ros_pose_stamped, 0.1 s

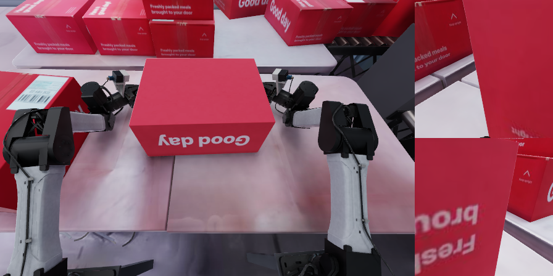R 627 -260 91, 63 77 7, 76 -63 14, 0. L 637 207 77, 63 -78 2, -77 -62 -13, 0. Camera 69 -4 555, 54 -6 -84, -6 -100 3
right_pose: {position: {x: 0.6271, y: -0.2604, z: 0.0906}, orientation: {x: -0.593, y: -0.337, z: -0.681, w: 0.266}}
right_gripper: {position: 0.0000}
left_pose: {position: {x: 0.6374, y: 0.2071, z: 0.0772}, orientation: {x: 0.610, y: -0.343, z: 0.663, w: 0.265}}
left_gripper: {position: 0.0000}

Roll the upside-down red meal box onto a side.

right_pose: {position: {x: 0.6275, y: -0.2619, z: 0.0858}, orientation: {x: -0.601, y: -0.333, z: -0.675, w: 0.269}}
left_pose: {position: {x: 0.6327, y: 0.2035, z: 0.0862}, orientation: {x: 0.584, y: -0.368, z: 0.675, w: 0.261}}
